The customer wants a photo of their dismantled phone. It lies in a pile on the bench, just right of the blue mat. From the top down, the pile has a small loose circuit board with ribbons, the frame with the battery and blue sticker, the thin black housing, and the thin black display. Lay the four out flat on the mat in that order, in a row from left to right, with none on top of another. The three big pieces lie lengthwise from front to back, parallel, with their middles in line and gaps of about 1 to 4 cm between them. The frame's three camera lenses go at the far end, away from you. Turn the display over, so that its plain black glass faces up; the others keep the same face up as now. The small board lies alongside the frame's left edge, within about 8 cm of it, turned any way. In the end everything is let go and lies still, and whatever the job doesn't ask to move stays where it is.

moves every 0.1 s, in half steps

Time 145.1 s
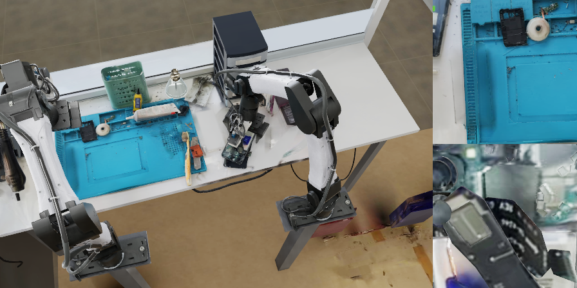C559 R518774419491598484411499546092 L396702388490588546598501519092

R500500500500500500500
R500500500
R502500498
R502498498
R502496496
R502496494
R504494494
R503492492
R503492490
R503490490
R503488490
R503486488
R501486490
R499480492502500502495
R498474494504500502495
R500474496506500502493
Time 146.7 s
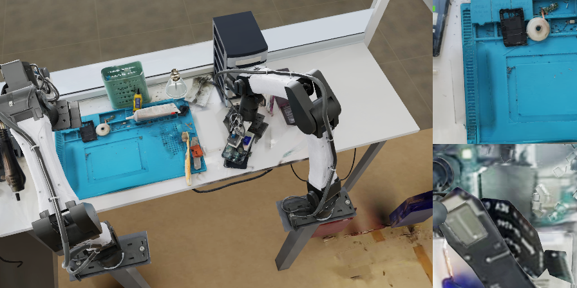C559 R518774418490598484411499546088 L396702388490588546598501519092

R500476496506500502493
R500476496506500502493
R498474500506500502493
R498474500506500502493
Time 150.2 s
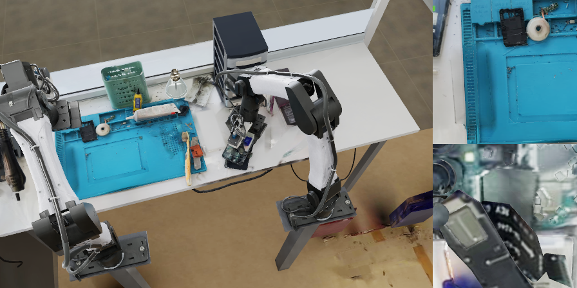C559 R519774417490598483411499546075 L396702388490588546598501519092

R494422498521500513490
R477390486517502511490
R464366468511504509490
R434376470509532511490
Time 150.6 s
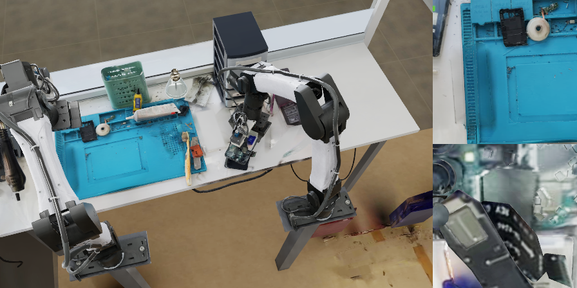C559 R521766414492598483412501548075 L396702388490588546598501519092

R398392481513558517490
R390432479507582512490
R392460477499596508490
R390466479497604510490
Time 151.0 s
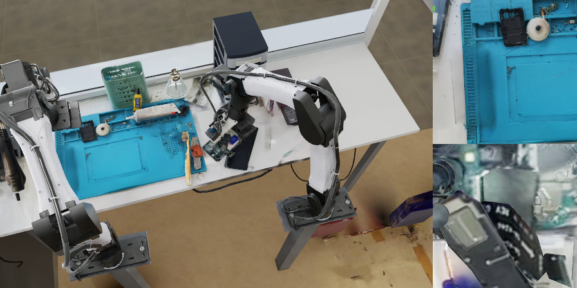C559 R506760411487599490435499576075 L396702388490588546598501519092

R392468479495608510490
R392460477497608510490
R390454481499610510490
R391454483501610510490
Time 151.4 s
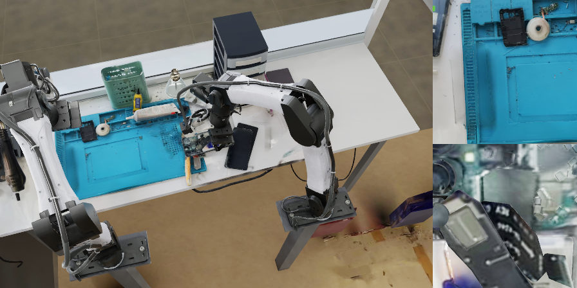C559 R492762409485599495481502598075 L396702388490588546598501519092

R391454483501612510490
R394454481503612510490
R396454481503612510490
R399452483503612510490
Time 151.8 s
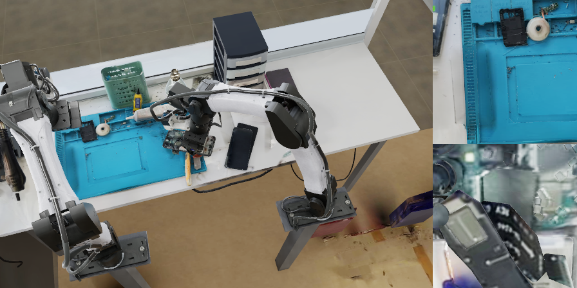C559 R478763406487599503533502594075 L396702388490588546598501519092

R401452483503612510490
R399452483505612512490
R397450483507612512490
R401452483509608513490
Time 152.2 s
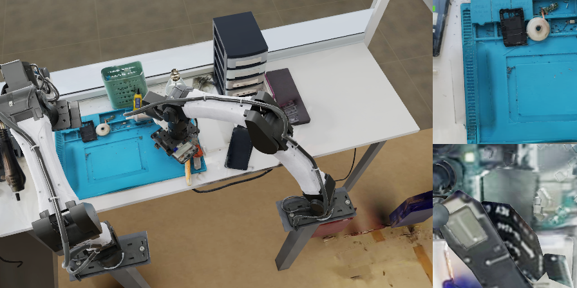C559 R466764405494600507572500569075 L396702388490588546598501519092

R405456482511604513490
R429494485511582513490
R447530486511562511490
R471530488509538509490
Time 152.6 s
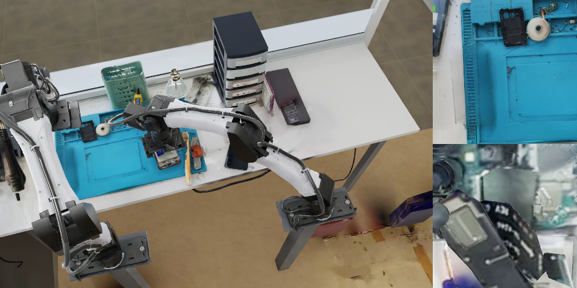C559 R455772404498599511595498530075 L396702388490588546598501519092

R481516487509520507490
R489496487508510505490
R493494486504504502490
R498500494504504500490
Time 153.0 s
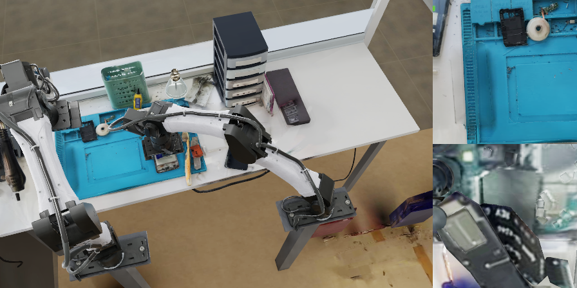C559 R454775404498599513597498524075 L396702388490588546598501519092

R502506500502504500490
R502506498
R502506498
R502506498
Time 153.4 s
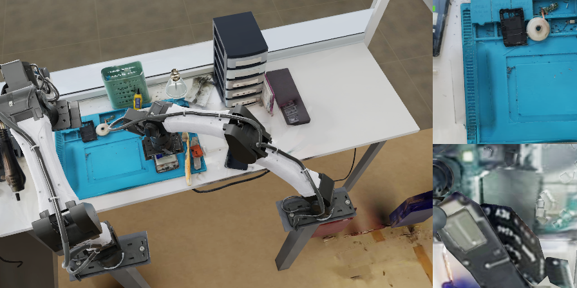C559 R454775404498599513597499524075 L396702388490588546598501519092

R502506498
R502506498
R502506498
R502506498
R502506498
R502496494502502500518
R501486492500500500518
R500462494502500504512
